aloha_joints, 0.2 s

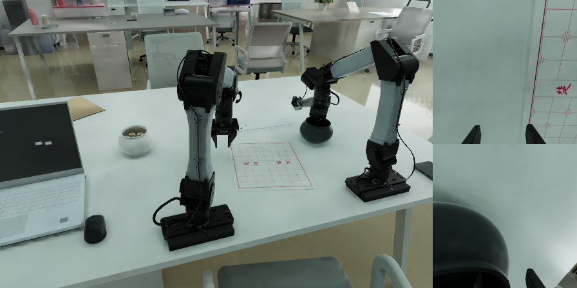R joints 8 98 64 -40 22 -41, 364 -322 83, 31 -34 -89, 64 -62 45, 42. L joints -32 98 70 -59 -2 -19, 268 147 89, 6 0 -100, -23 -97 -1, 43. Camera -555 434 631, 81 -26 -53, -30 -95 1
[-0.560, 1.704, 1.222, -1.037, -0.026, -0.332, 0.45, 0.136, 1.713, 1.122, -0.702, 0.386, -0.718, 0.44]

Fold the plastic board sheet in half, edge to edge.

[-0.591, 1.764, 1.229, -1.019, -0.012, -0.365, 0.36, 0.170, 1.649, 1.177, -0.817, 0.397, -0.678, 0.45]
